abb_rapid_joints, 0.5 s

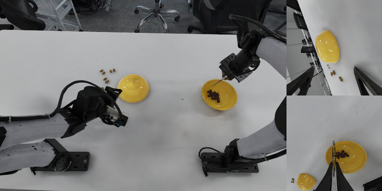R joints -4 92 69 -57 0 51, 321 -330 113, 17 -1 -99, -80 -59 -13, 7. L joints -38 72 13 20 0 90, 242 125 52, 62 -47 -63, -50 39 -77, 91. Camera -81 2 715, 46 1 -89, 1 -100 -1
T_ROB_R: MoveAbsJ [-3.6,92.5,68.6,-56.6,0.3,50.5], vmax, fine, tool0;
T_ROB_R: g_MoveTo 6.6;
T_ROB_L: MoveAbsJ [-37.5,72.4,12.7,20.1,0.2,90.2], vmax, fine, tool0;
T_ROB_L: g_MoveTo 91.2;

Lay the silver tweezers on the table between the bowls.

T_ROB_R: MoveAbsJ [9.5,94.3,68.4,-57.4,1.2,55.0], vmax, fine, tool0;
T_ROB_R: g_MoveTo 1.8;
T_ROB_L: g_MoveTo 91.4;
